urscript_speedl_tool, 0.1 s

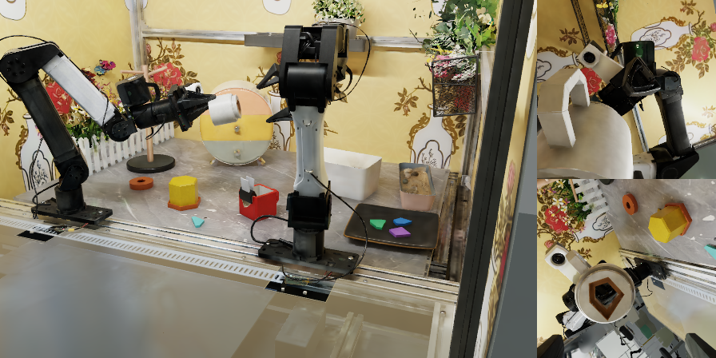R -3 240 1180, -82 47 31, 27 81 -53, 86. L -136 239 1204, 96 -25 -10, -27 -94 -22, 9. Camera 528, 0 34 94, 100 0 0

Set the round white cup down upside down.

speedl(in_tool([0.001, -0.013, 0.033, 0.04, -0.03, 0.02]), a=5) # right
rq_move(22) # right
speedl(in_tool([0.000, 0.000, 0.000, 0.00, 0.00, 0.00]), a=5) # left
rq_move(255) # left
